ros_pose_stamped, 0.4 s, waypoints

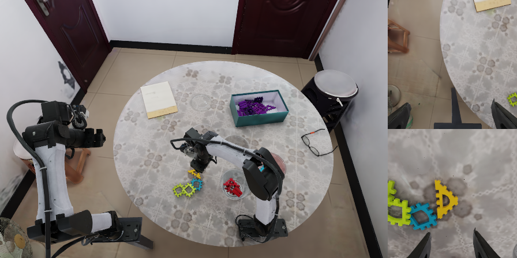R 261 -57 74, 3 10 -99, 83 -56 -3, 47. L 271 356 319, 47 -1 -88, 2 -100 3, 92. Camera -136 -34 980, 56 0 -83, -2 -100 -2
right_pose: {position: {x: 0.2608, y: -0.0573, z: 0.0737}, orientation: {x: -0.882, y: -0.469, z: -0.037, w: 0.036}}
right_gripper: {position: 0.0472}
left_pose: {position: {x: 0.2714, y: 0.3558, z: 0.3189}, orientation: {x: 0.970, y: 0.016, z: 0.243, w: 0.011}}
left_gripper: {position: 0.0918}

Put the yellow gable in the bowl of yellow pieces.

right_pose: {position: {x: 0.2640, y: -0.0380, z: 0.0655}, orientation: {x: -0.884, y: -0.466, z: -0.039, w: 0.027}}
right_gripper: {position: 0.0468}
left_pose: {position: {x: 0.2715, y: 0.3559, z: 0.3191}, orientation: {x: 0.970, y: 0.016, z: 0.244, w: 0.011}}
